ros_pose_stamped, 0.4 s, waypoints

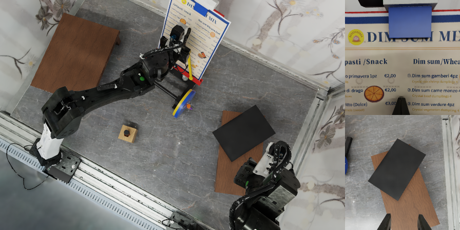R 301 -330 293, 58 1 -82, 2 -100 0, 32. L 594 32 257, 99 -13 -6, -13 -99 -2, 0. Camera 203 -118 1022, 16 9 -98, 46 -89 -1
right_pose: {position: {x: 0.3008, y: -0.3297, z: 0.2931}, orientation: {x: -0.953, y: -0.012, z: -0.302, w: 0.003}}
right_gripper: {position: 0.0322}
left_pose: {position: {x: 0.5944, y: 0.0322, z: 0.2572}, orientation: {x: 0.724, y: -0.055, z: 0.686, w: 0.038}}
left_gripper: {position: 0.0000}

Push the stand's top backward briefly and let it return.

right_pose: {position: {x: 0.3008, y: -0.3296, z: 0.2929}, orientation: {x: -0.953, y: -0.012, z: -0.301, w: 0.003}}
right_gripper: {position: 0.0319}
left_pose: {position: {x: 0.5667, y: 0.0312, z: 0.2971}, orientation: {x: 0.688, y: -0.052, z: 0.722, w: 0.058}}
